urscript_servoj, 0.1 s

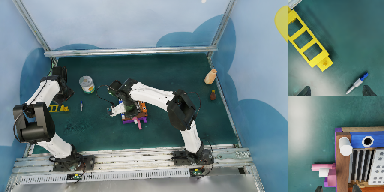R joints 55 115 97 -70 0 -45, 224 11 109, 2 2 -100, 99 17 2, 34. L joints 7 93 67 -50 -15 -45, 331 387 111, 21 28 -94, 81 -59 0, 61. Camera -196 -40 946, 54 -3 -84, -5 -100 0
servoj([0.9672, 2.0001, 1.6854, -1.2299, 0.0083, -0.7840]) # right
rq_move(158) # right
servoj([0.1181, 1.6224, 1.1655, -0.8655, -0.2550, -0.7910]) # left
rq_move(84) # left

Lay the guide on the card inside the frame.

servoj([0.9637, 1.9812, 1.6865, -1.2662, -0.0077, -0.7872]) # right
rq_move(156) # right
servoj([0.1847, 1.7492, 1.2009, -0.8606, -0.4493, -1.1885]) # left
